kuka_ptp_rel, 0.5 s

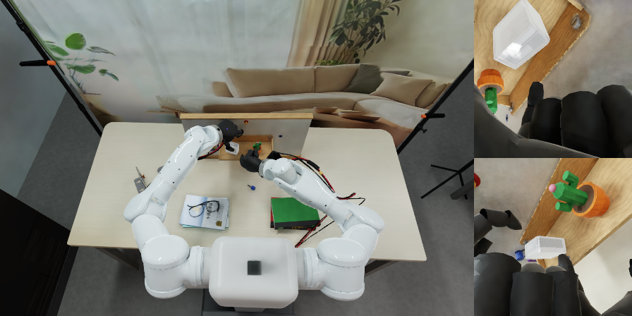R joints -50 -54 31 -103 -131 -37 -2, 526 -21 212, 70 -19 -69, -28 -96 -1, 75, tips -35 -105 205, -30 -198 198, -20 -127 109, -5 -129 101, 11 -124 92. L joints 41 -59 -43 -83 53 -20 -34, 578 78 237, -4 -26 -96, 95 -30 4, 59, tips -42 99 193, -38 168 191, -34 122 110, -15 126 104, -3 128 97. Camera -146 24 1277, 52 2 -85, 1 -100 -2

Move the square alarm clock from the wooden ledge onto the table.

R: PTP_REL {A1 1.37, A2 -0.74, A3 -0.90, A4 3.54, A5 -1.28, A6 1.58, A7 -2.04}
R: GRIP(74.0)
L: GRIP(57.9)
